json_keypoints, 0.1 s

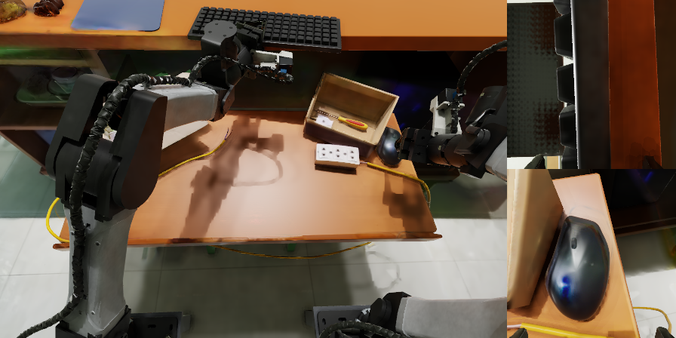R 354 -389 94, 58 -12 -81, -20 -98 1, 79. L 611 -42 186, 86 -50 -8, -8 2 -100, 62. Camera 53 0 572, 47 -3 -88, -3 -100 2
{"right": {"points": [285.3, -374.5, 191.0, 364.4, -341.1, 93.7, 344.4, -437.8, 94.4]}, "left": {"points": [506.9, 17.8, 195.5, 607.5, -40.9, 145.4, 613.9, -42.6, 226.6]}}

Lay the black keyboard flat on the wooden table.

{"right": {"points": [287.1, -377.9, 187.8, 367.1, -338.4, 93.3, 345.2, -435.6, 86.9]}, "left": {"points": [507.6, 17.8, 196.0, 608.3, -41.1, 146.1, 614.6, -42.5, 227.7]}}
